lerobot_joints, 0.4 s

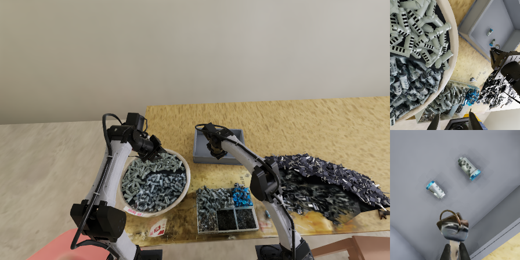R joints 31 140 131 -67 14 87, 481 -69 87, 34 -7 -94, -80 -55 -25, 7. L joints -7 101 110 -80 28 -45, 366 191 266, 24 -48 -84, 49 -69 53, 26. Camera -59 49 896, 66 0 -75, -3 -100 -2
{"right_j1.pos": 30.9, "right_j2.pos": 139.8, "right_j3.pos": 131.4, "right_j4.pos": -66.7, "right_j5.pos": 14.3, "right_j6.pos": 86.5, "right_grip.pos": 8, "left_j1.pos": -6.5, "left_j2.pos": 101.5, "left_j3.pos": 109.7, "left_j4.pos": -79.7, "left_j5.pos": 27.7, "left_j6.pos": -44.7, "left_grip.pos": 28}

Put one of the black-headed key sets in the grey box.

{"right_j1.pos": 19.5, "right_j2.pos": 140.8, "right_j3.pos": 128.9, "right_j4.pos": -49.8, "right_j5.pos": 10.5, "right_j6.pos": 60.0, "right_grip.pos": 2, "left_j1.pos": -6.5, "left_j2.pos": 101.5, "left_j3.pos": 109.7, "left_j4.pos": -79.7, "left_j5.pos": 27.7, "left_j6.pos": -44.7, "left_grip.pos": 27}
